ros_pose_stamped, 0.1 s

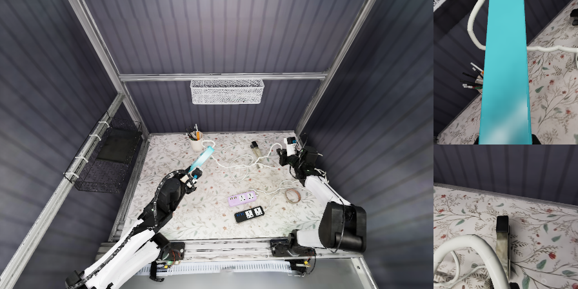R 431 -301 203, 87 32 -38, 32 -95 -6, 7. L 279 159 274, 91 -33 -26, -42 -70 -58, 30. Camera -86 49 912, 63 -1 -78, -2 -100 -1
right_pose: {position: {x: 0.4305, y: -0.3014, z: 0.2035}, orientation: {x: -0.823, y: -0.117, z: -0.544, w: 0.116}}
right_gripper: {position: 0.0067}
left_pose: {position: {x: 0.2789, y: 0.1589, z: 0.2738}, orientation: {x: -0.699, y: 0.379, z: -0.600, w: 0.090}}
left_gripper: {position: 0.0300}

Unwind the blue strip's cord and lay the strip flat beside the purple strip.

right_pose: {position: {x: 0.4710, y: -0.2935, z: 0.2004}, orientation: {x: -0.807, y: -0.138, z: -0.564, w: 0.107}}
right_gripper: {position: 0.0000}
left_pose: {position: {x: 0.2747, y: 0.1385, z: 0.3054}, orientation: {x: -0.621, y: 0.450, z: -0.636, w: -0.088}}
left_gripper: {position: 0.0000}
